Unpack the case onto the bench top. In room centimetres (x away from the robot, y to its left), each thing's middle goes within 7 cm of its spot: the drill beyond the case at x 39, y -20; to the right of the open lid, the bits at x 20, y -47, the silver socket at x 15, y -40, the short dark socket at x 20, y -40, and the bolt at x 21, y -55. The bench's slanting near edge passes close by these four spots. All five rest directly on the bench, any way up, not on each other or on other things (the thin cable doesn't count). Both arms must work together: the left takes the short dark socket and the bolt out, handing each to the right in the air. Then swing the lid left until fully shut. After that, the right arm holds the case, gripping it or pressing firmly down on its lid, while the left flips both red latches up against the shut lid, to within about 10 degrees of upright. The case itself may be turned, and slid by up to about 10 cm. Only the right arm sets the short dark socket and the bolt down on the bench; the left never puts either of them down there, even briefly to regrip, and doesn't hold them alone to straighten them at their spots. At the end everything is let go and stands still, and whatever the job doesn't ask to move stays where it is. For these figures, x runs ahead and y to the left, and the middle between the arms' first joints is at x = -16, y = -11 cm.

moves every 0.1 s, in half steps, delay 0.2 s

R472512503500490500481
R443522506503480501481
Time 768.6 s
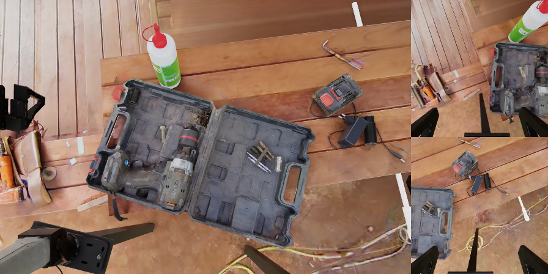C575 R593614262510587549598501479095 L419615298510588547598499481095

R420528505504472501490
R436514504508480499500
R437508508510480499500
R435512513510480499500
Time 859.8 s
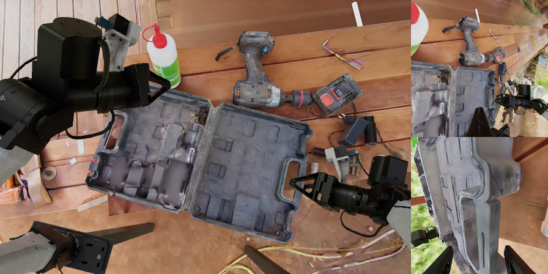C575 R556682268426562525559578482061 L484623308569563537571432483000

R476494516506492506500
R476494516504492507500
R477492514504492507500
R477492514504494507500
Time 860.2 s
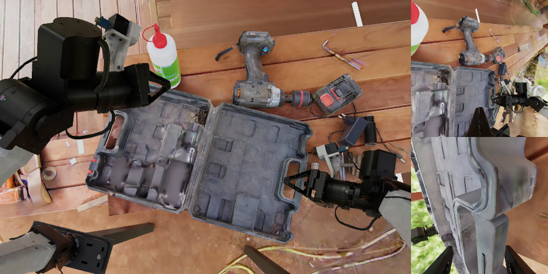C575 R553684269424562521559579483061 L484623308569563537571432483000

R478490511506494506500
R482488510506496506500
R489486510506498504500
R490486509506498504500
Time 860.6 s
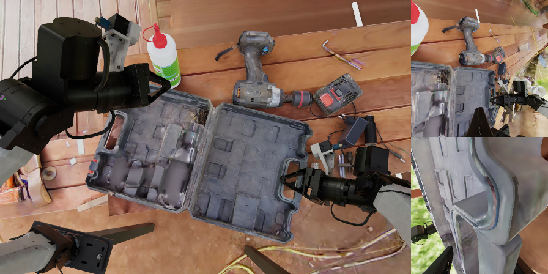C575 R551685270423561518559579484061 L484623308569563537571432483000

R490486509506498504500
R490486508506498504500
R492488507506500504500
R496490506
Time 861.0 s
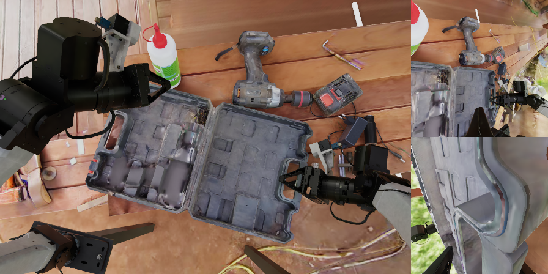C575 R551684270423561518559579484061 L484623308569563537571432483000

R497492505
R499494503
R500496500
R499496498
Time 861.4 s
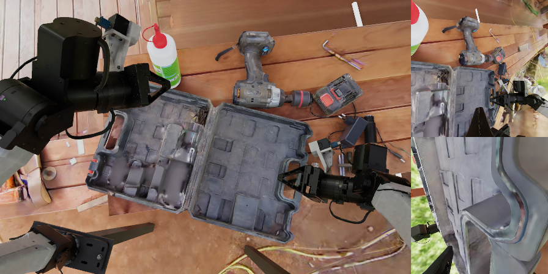C575 R550684271422559519557581485061 L484623308569563537571432483000

hold
hold
hold
R501502496
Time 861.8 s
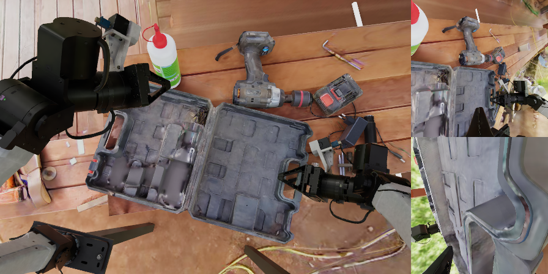C575 R550683271422559520557581486061 L484623308569563537571432483000

hold
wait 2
R499482490494500500491 L496500501
R498462482488502502491 L494502502498498501500
R501434485488506502487 L494502502
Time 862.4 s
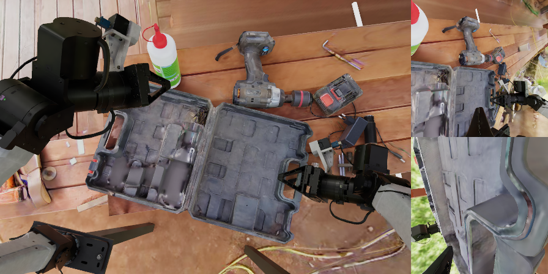C575 R550683271422559520557581486058 L484623308569563537571432483000

R503412491491510503492 L496502499
R503408497492512503500
R499406504494512502491
R493406511494514502491
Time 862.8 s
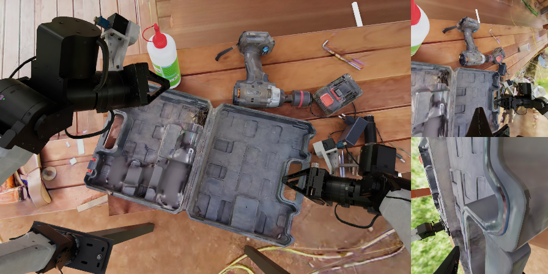C575 R550673269423560521557580483046 L483623308569563537571432483000

R490410516496514501495
R482408521500514500492
R477406527503514497492
R476410529503516497495
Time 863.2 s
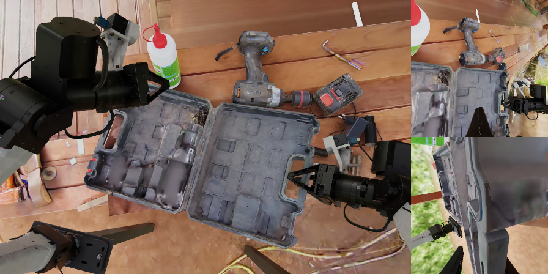C575 R548660270424560525556580479034 L483623308568563537571432483000

R466412532506516498500
R463414533508516497500
R461416536509516497500
R454416540511516496500
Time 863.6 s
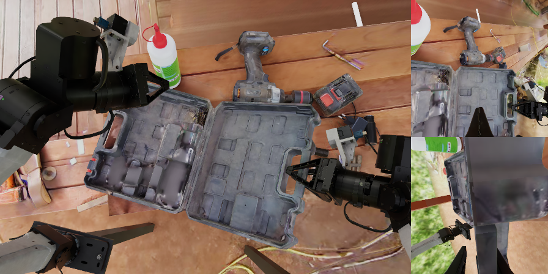C575 R543648272426561529556579477030 L483623308568563537572432484000

R450416546513518496500
R447418549516518497500
R442420553518518496500
R439422556520518496500
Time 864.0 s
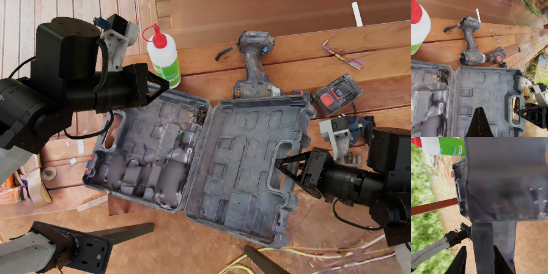C575 R534638274429562533557578476030 L483623308568563537572432484000

R439424556520518496500
R435428557520518496500
R431436559520518496500
R431442559518518496500
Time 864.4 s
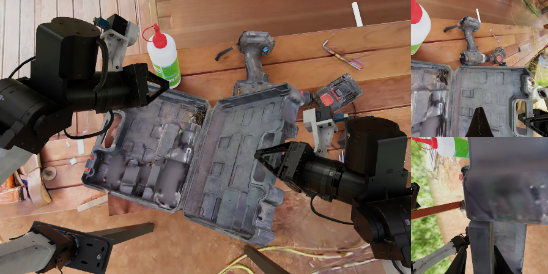C575 R523630277432563538559577477030 L483623308568563537572432484000

R427450560518518496500
R425454561518518496500
R423454561518518498500
R421460560518516498500
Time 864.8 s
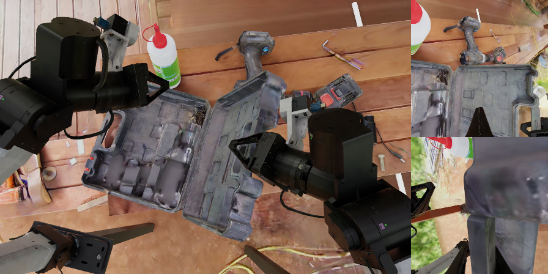C575 R510624280435564541561576479030 L483623308568563537572432484000

R418464559516514499500
R415472555516514499500
R412482552513512500500
R411490548510510499500
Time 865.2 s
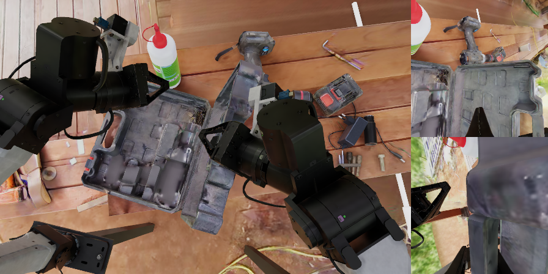C575 R497621284437564545563576481030 L483623308568563537572432484000

R409498545508508497500
R407502543506506498507 L475510508
R410506540506506500507 L452522514499500496500
R418510538506506498505 L437532514
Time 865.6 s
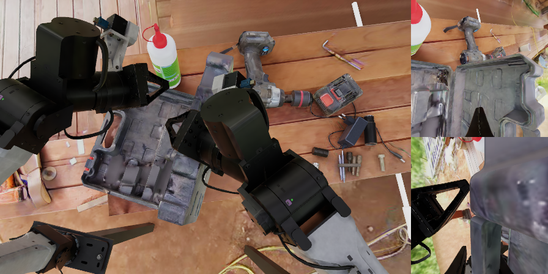C575 R483620288438563546563575482032 L482623308568563538572432484000

R444510529506506498500 L462534500499508496500
R452512526504506499500 L479534494499512496500
R458512525504506499500 L484532495501514496500
R453510524504504501500 L480534496501512496500
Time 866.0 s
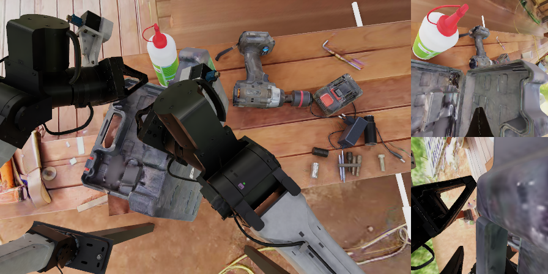C575 R473622291438563546564575483037 L472626312567563540571431488000

R457512523506504500500 L480530498501510496500
R463512521506504500500 L488526496501512496500
R468508519506504500500 L498520494501512496500
R470506518506504500500 L498520494501510496500
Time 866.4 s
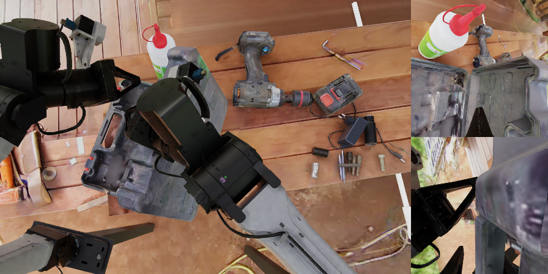C575 R468624292437564545564575483037 L467629313568562539571430488000

R473504520506504500500 L497524492501510497500
R473504521506504500500 L496526493499508498500
R475506525506504500500 L494526494499508498500
R479508526506506500500 L498522494501508496500
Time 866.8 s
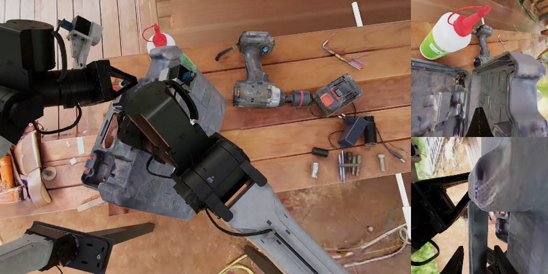C575 R464625291437564544564575484037 L465631313569561539570430487000

R485506524506506500500 L506518492501510496500
R489502523506506500500 L510514491501510496500
R491498524507506502500 L513510487501512496500
R491498524507506502500 L513510487499510496500
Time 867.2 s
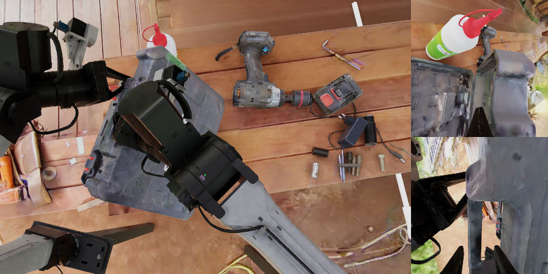C575 R463626291437564543565575484037 L463632314568561540570430488000

R491498524507506502500 L513510487499510496500
R491498524507508502500 L511510490499508496500
R493498523507506502500 L508508491499506496500
R496494518507506502500 L504504494
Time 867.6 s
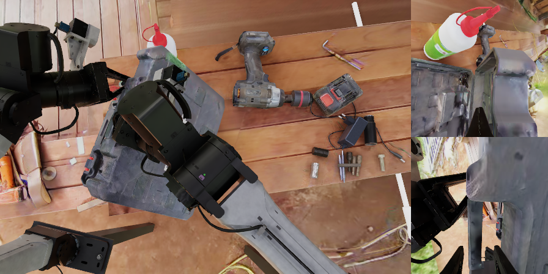C575 R462627292437564543565575484037 L464633313570560538569429486000

R498492513504504501500
R499492509
R499496504
hold
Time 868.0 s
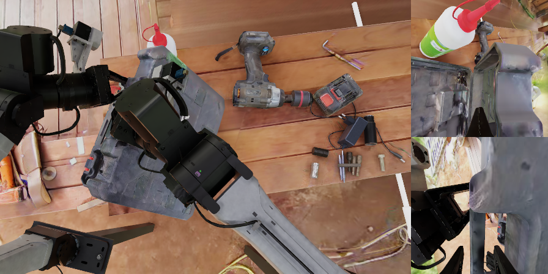C575 R461626294437562547564576484037 L465633313571560537568428485000

R501506497
R501506497
R501506497
R501506497
R501506497
R501504497
R501504497
R501504497
R520486483 L485510507498506501500
R538466468 L472520511498512501500
R542464467 L472522511498512501500
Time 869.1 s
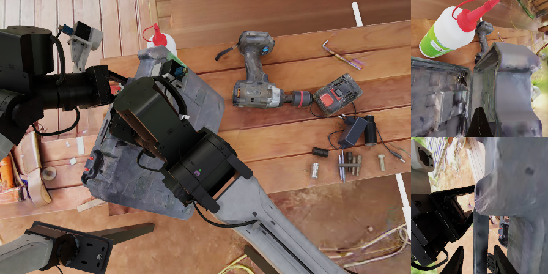C575 R461626294438563547564575484037 L465633312572559537568428484000

R546458453504502507540 L465542514496510499500
R545460445508506512540 L463552514497510497500
R543470444509508514538 L458560514496508495500
R527470449513510519518 L456576514494506494500
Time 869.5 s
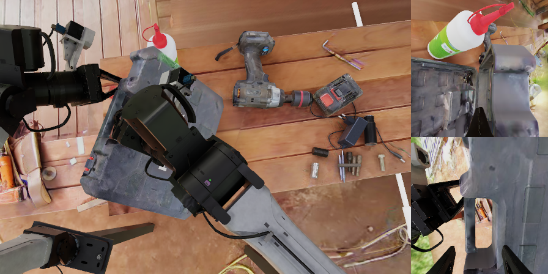C575 R468627288440566545566573481076 L458637315573559535567428482000

R518474454516510522509 L460580513496508493500
R518482454516512522500 L464580512497508492500
R512474473515510520500 L480558509499510492500
R514472472516512522500 L485558507499510492500
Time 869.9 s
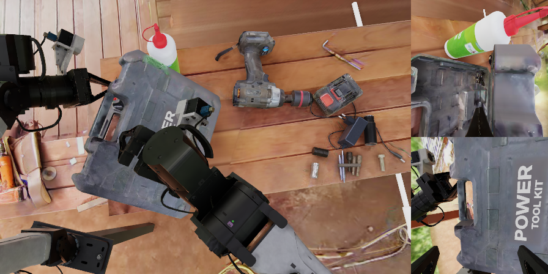C575 R472631278439563548562576480093 L448649318573559534566427485000

R517474469516514524500 L487562506501510489500
R524486456514514523500 L483572506499508490500
R523486448515516527500 L484584503496508489500
R524486446518518528500 L486586502498508488500
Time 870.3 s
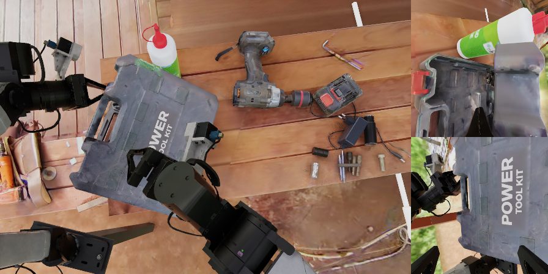C575 R475634270438559552558579480093 L444659319574558534565426484000

R521482461517518526500 L496562501498508488500
R523480463515518527500 L502552499499506490500
R527484461516520529500 L506544498500506487500
R526486464514518525500 L508536497500506487500
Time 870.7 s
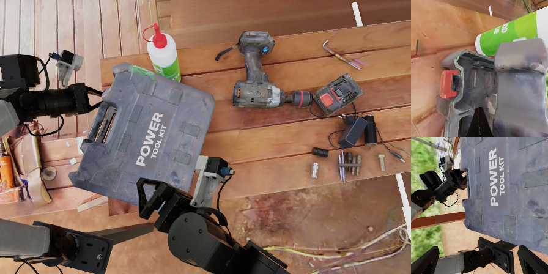C575 R478638261437552557551584480093 L440671320575558533564425485000

R526490458513518525500 L507534496498506488500
R526490458514522529500 L509526495496506489500
R526492464513518525500 L513518494496506489500
R530496463513520525500 L501512496496506489500
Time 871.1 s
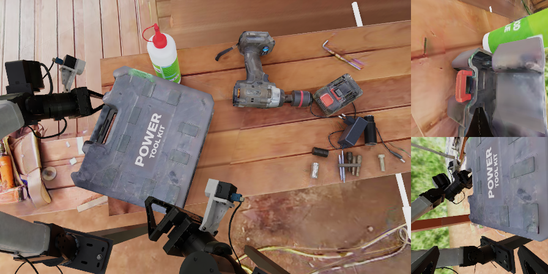C575 R481642251436545562544588481093 L439676321575556534564425484000

R532498462514524529500 L489508497494506489500
R529498465511520526500 L489508497494506489500
R528508470511522528500 L477508501493504492500
R529514478513526532500 L466510505492502494500
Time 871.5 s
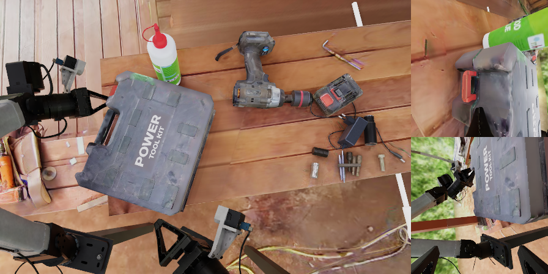C575 R484648241437539567538591483093 L438676322578554533561423481000

R525514481511522526500 L470510504492502496500
R520524489508520525500 L452514495489504493500
R516528499506520525500 L440520484485504488500
R516532497505516522500 L437520481485504488500
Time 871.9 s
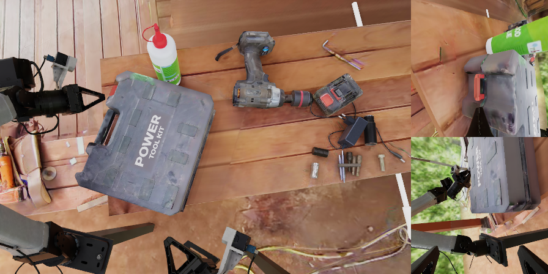C575 R487654236439531573530594484093 L433676323578553534561423481000

R511534503507514521500 L456526449482504478500
R505526509506514525500 L482526420480508471500
R504532511506512523500 L491528404475508464500
R502532512506512523500 L493532395474506460500
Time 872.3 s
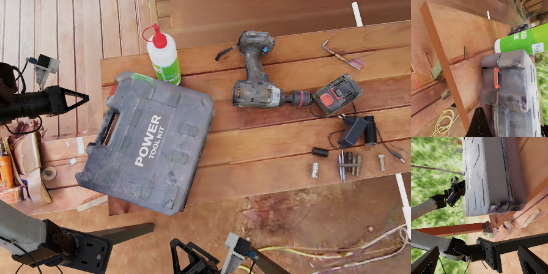C575 R488665236442528577526595485093 L422678321580550533557420482000

R500526513507510527500 L495530388473506456500
R498526513507510527500 L498526387473506456500
R501504510506508525500 L508510415478504465500
R493488523506512525500 L508504415480504465500
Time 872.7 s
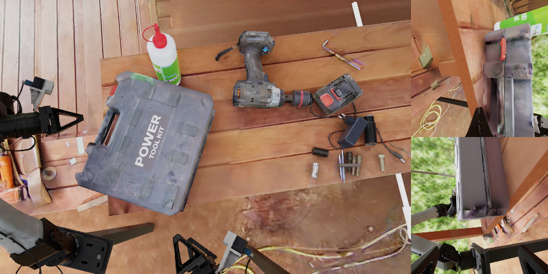C575 R488677237444526579524596485093 L417685308587540528544411489000

R487482536506514525500 L504500417480504465500
R485496543504516520500 L501506413477504461500
R493502542504516513500 L501504420475504462500
R501492529503512509500 L513500426477506468500
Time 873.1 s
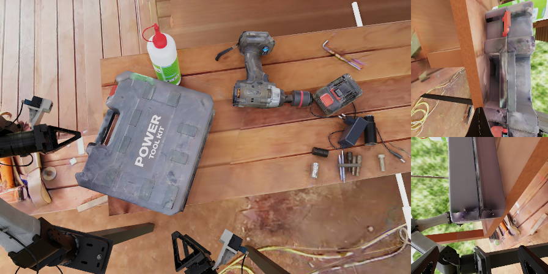C575 R485679240446520582515598486093 L415688298592530527533406492000

R506488517503508508500 L523496436479508473500
R508488512502506506500 L525494441479508475500
R510490511501506504500 L523494448480508477500
R509492510 L518494454478508478500
